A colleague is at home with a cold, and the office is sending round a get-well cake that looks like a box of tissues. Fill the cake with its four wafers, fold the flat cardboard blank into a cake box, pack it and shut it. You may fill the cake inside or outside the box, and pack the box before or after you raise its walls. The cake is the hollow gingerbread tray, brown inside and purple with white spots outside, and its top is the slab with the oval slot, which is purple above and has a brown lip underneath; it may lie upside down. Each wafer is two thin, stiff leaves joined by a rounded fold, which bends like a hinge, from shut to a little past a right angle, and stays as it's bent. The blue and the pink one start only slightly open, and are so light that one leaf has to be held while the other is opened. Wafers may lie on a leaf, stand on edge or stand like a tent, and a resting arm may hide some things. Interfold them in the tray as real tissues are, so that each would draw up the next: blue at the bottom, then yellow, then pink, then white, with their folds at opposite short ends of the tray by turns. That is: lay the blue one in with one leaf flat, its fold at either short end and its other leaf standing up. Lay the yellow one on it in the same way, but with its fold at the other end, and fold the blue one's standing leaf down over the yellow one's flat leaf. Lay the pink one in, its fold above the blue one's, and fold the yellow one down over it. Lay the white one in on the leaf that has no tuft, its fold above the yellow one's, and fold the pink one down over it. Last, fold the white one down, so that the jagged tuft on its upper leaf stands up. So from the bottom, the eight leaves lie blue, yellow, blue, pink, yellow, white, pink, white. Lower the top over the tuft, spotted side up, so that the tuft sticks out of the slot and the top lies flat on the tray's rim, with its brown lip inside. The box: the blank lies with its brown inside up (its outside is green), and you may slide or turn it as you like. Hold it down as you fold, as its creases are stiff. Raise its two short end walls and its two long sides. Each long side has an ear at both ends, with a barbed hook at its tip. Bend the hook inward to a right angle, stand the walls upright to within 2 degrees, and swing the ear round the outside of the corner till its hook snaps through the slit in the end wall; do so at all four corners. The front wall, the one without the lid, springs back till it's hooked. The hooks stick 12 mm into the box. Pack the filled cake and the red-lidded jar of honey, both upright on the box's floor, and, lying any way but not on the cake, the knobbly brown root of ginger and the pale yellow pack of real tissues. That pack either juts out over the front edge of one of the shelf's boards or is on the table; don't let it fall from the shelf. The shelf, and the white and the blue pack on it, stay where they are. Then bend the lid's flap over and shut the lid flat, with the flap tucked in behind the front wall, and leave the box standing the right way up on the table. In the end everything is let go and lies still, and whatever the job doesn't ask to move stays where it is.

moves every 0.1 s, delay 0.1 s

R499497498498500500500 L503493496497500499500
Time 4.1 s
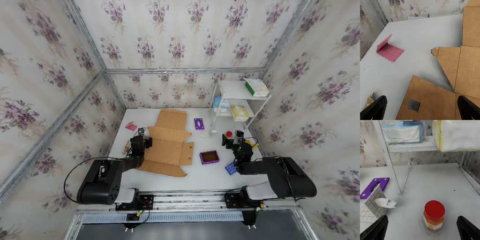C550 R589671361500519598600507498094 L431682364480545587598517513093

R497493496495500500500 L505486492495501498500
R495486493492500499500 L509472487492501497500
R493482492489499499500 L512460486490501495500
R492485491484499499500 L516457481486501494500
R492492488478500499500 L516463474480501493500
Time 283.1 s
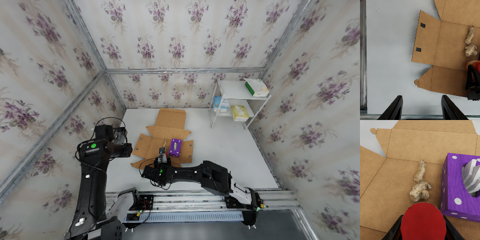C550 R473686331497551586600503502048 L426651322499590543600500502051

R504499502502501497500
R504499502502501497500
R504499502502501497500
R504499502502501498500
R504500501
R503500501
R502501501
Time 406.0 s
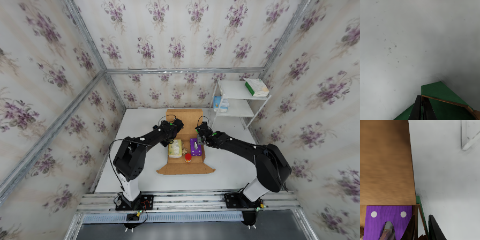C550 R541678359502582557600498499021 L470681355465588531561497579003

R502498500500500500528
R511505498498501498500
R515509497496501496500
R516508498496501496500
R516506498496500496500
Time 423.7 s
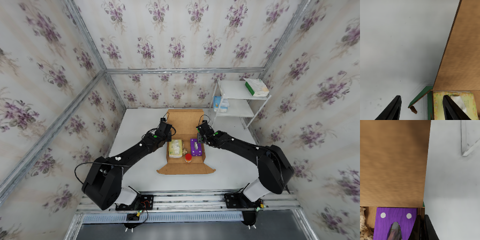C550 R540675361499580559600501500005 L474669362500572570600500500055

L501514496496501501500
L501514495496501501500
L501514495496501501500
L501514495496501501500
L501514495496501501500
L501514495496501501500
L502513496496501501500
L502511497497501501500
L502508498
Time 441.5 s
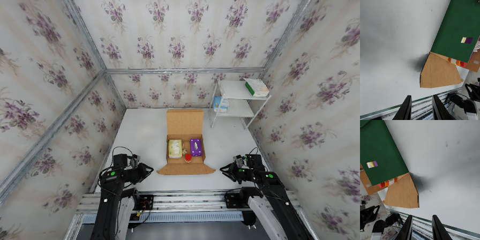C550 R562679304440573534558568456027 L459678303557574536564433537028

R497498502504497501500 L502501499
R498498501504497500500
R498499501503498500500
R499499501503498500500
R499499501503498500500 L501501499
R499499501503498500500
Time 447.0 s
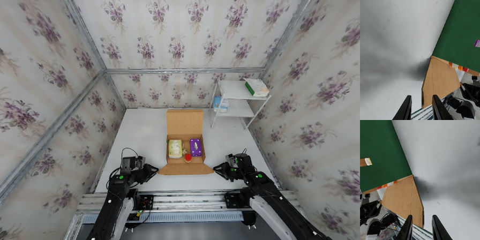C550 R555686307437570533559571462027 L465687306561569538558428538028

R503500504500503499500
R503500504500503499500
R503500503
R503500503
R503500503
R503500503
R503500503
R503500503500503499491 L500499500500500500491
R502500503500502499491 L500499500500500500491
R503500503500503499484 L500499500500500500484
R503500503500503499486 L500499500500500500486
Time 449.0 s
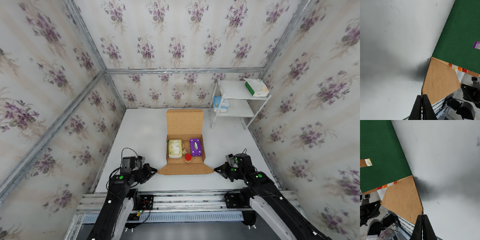C550 R555686307437570533559571461003 L464686306560570538559429538003

R501495506496494485498 L502496504494508513498
R501494507495491482498 L502495505493510516498
R501494507494489480498 L503495504492511518498
R501494507495489479498 L503496503492512519498
R501494506495487478498 L503496502492513519498
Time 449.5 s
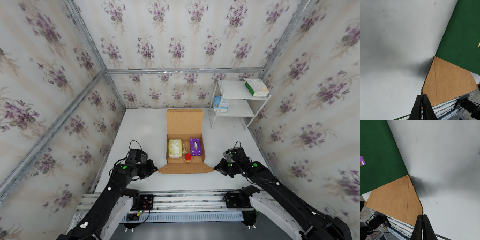C550 R554684309449583521575555464003 L465684308549583526575445535003

R501494506495487478498 L502496502492513519498
R501494506494486478498 L502497502492514519498
R501494506495486479498 L502498501492515519498
R500493506495485479498 L502498501492515519498
R500493506495485479498 L502498501492516519498
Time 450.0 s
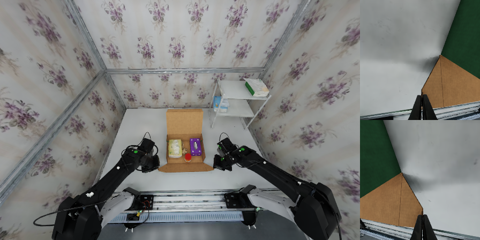C550 R553682311474597503594526478003 L466683310525597508594474523003

R500493507495484479498 L502498502493516518498
R500493507495484480498 L502498502493516517498
R499493507495483480498 L502498501494514515498
R499493506495482480498 L501498501494513514498
R499494505496482480498 L501498501495511511498
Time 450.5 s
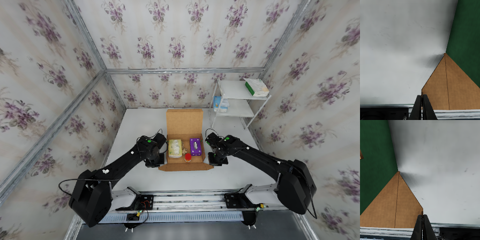C550 R551680314501600493600499500002 L467682311503600497600497505003

R499495503497482480498 L501498501496510510498
R499496502498481480498 L501499500497508507498
R498496503499481480498 L500500500498506505498
R497496503500481480498 L500501499498505504498
R497496503500481480498 L500500499498504503498
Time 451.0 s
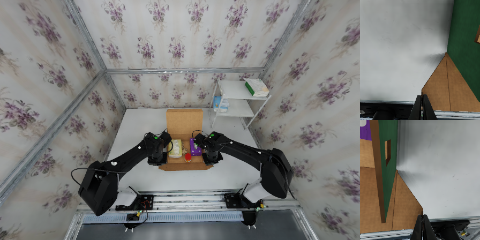C550 R550679315524597494595477521002 L467681312495600495600505498003

R497496503500481480498 L500501498497504502498
R496496503499481480498 L500501498497503502498
R497496503499482482498 L500501498497502501498
R497496503499484483498 L500501498498502501498
R498497503499486486498 L500501498498502501498
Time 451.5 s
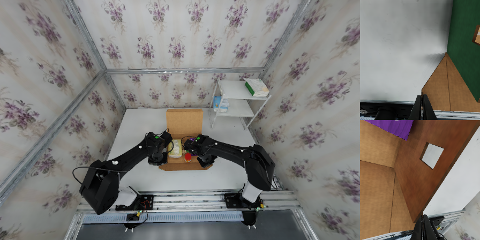C550 R548678316547588503580456542002 L467681312494600495600506496003

R498497503499488487498 L500501498498502501498
R499497502499491490498 L500501498498502501498
R499497502499493492498 L500501498498502501498
R500498502499494494498 L500501498498502501498
R500498502499495494498 L500501498498502501498
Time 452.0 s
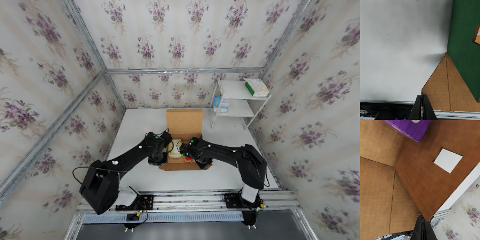C550 R547678316555583509570448550002 L467681313494600495600506496003

R500498502499496495498 L500501498
R500498502499496495498 L499501498
R500498502499496496498 L499501497
R500498502500497496498 L499501497
R500498502500497496498 L499502497
R500498502500497496498 L499502497
R500498502499497496498 L499501497
R500498502499497496498 L499501497
R500498502499497496498 L499501497
R500498501500497496498 L499501497
R500498502500497496498 L499502497
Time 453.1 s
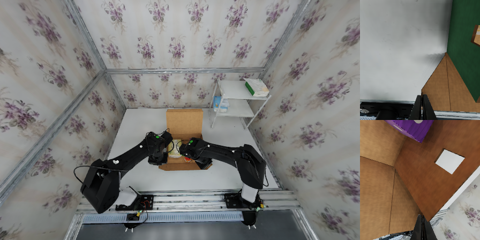C550 R546678316556582509568448551002 L467681313493600494600507495003

R501498501500497496498 L499501497
R501498501499498497498 L499501497
R501498501499498497498 L499501497
R501498501500498497514 L499502497
R501498501500498497514 L499501498
R501498501499498497511 L499501498
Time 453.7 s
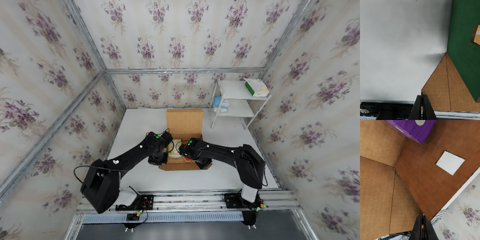C550 R546678317556582511568447551015 L467681313493600494600507494003

R503498500499498496500 L499501498
R505497499498499496500 L499501497
R505497498498499495500 L499501497
R506497498498499495500 L500501498498503504498
R506497498498499495500 L501501498498506507498
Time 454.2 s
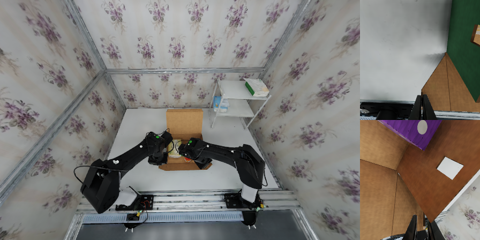C550 R545678317555583511568447551015 L467681312492600494600507494003

R506495496498499500500 L502499499498511511498
R506494494498499504500 L503498501499513514498
R506488487498499508500 L503496502500515516498
R507480479497499511500 L503496503501516516498
R510470479497500515500 L503496504501516516498
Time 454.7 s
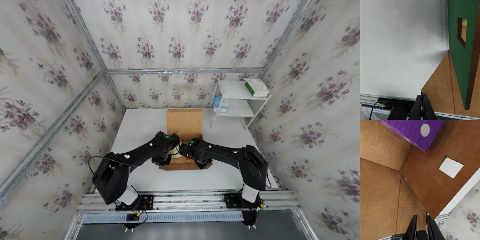C550 R545677316550585513570451551015 L468681312475597494595523477003

R514465480496500516500 L502495505501516517498
R514466487496504517500 L502495506502516516498
R512470492496508517500 L501495505502516516498
R509478497495513515500 L501495505502514514498
R504481500495515515500 L501495506502513513498
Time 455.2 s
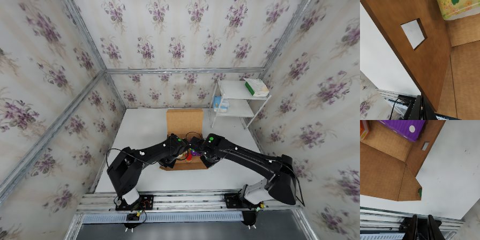C550 R547665314527595513583469546015 L470680312455589500581541458003

R500484504494517515500 L501495506502510510498
R498486506493519515500 L500495505502509509498
R496491508492520514500 L500495505502506507498
R494495510491521512500 L499496505502505505498
R494504510488520509500 L499496504503503504498
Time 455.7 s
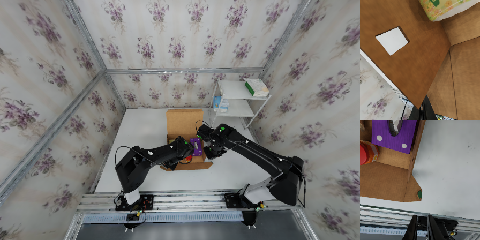C550 R547659320510599505596490524015 L471680313445583506569550448003

R494510511487519507500 L499496504503503503498
R495512508487516505500 L498496504503502503498
R495511507489514505500 L498496504502502503498
R495508504491510504500 L498496504502501502498
R496506503492508503500 L498496504502501502498
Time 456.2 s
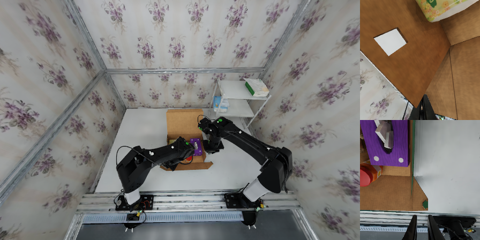C550 R545664326504600492600496507015 L471680313444583507568550447003

R497504501494506502500 L498496504502501502498
R498502500495505502500 L498496504502501502498
R500500498496504501500 L498496504502501502498
R500500497496503501500 L498497504502501502498
R500500497496503501500 L498497503502501502498
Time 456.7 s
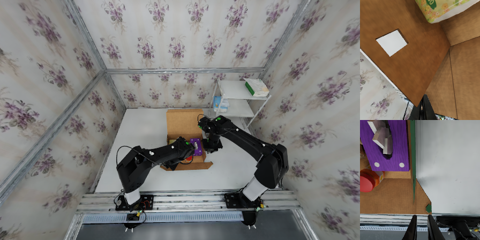C550 R545666327502599489600499503015 L471680313444583507568550447003

R501500497496503500500 L497498502
R501500497497502500500 L497498502
R501499497497502500500 L497498501
R501499497497502500500 L497498501
R501499497497502500500 L497499501
R501499497497502500500 L497498501
R501499497497502500500 L497498501
R501499497497502500500 L497499501
R501499497497502500500 L497499501
R502500496497501500500 L497499501
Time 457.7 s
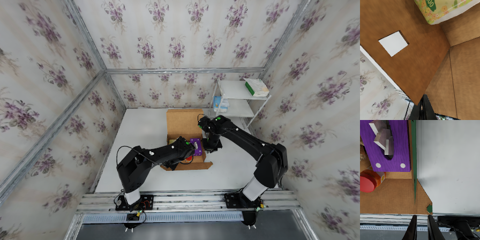C550 R544666327501599488600499501015 L471679313444583508567551447003

R502500496 L497499501
R502500496 L497499501
R502500496 L497499501
R503500496 L498499500
R503500496 L498499500
R502500496 L498499500
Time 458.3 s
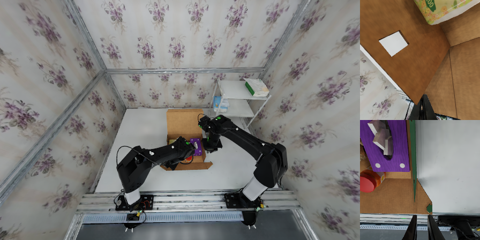C550 R544666327500599487600500500015 L471679314444582509567552446003

R502500497 L498499500
R502500497 L498499500
R502500497 L498499499501499501526
R502500497 L498499499500499501526
R502500497 L499500499500499500517
R502500497 L500501498
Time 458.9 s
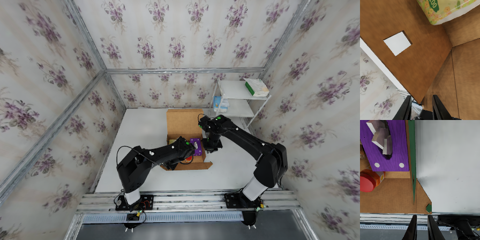C550 R544666327500599487600500500015 L471679314443581510566553446028

R502500497 L500501498
R501500498 L500501498
L500501497
L500501497
L501499495499498495500
L501497493500498490500
L502491487500498486500
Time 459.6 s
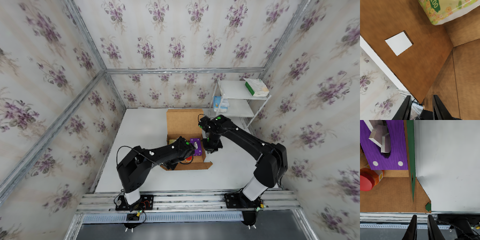C550 R545665327501599486600499500015 L470679314443581511565553446028

L503485480499498482500
L501477480499500478500
L497472481498501477500
L499479484500508481500
L504489486503514487500
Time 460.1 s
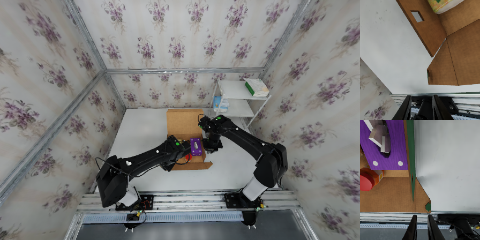C550 R545665327501599486600499500015 L470667310464592517575540447028

L509501487504520492500
L515507491507523494500
L517506496510523493500
L518505499512522493500
L519504501512522492500
